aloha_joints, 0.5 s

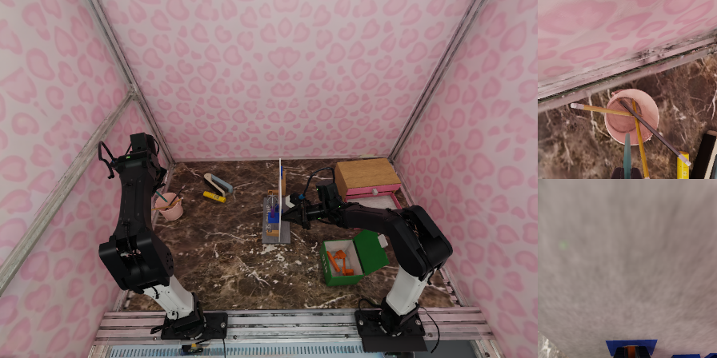R joints 27 104 57 8 -54 -33, 317 9 132, 4 93 -37, 100 -5 -2, 7. L joints 16 98 101 -64 -20 -52, 377 470 257, 34 45 -83, 92 -33 20, 6. Camera -114 59 873, 64 1 -77, -1 -100 -2
[0.278, 1.713, 1.762, -1.118, -0.348, -0.909, 0.06, 0.477, 1.807, 0.986, 0.146, -0.942, -0.577, 0.08]

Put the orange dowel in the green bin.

[0.252, 1.767, 1.601, -0.961, -0.367, -0.929, 0.00, 0.476, 1.807, 0.986, 0.146, -0.943, -0.577, 0.00]
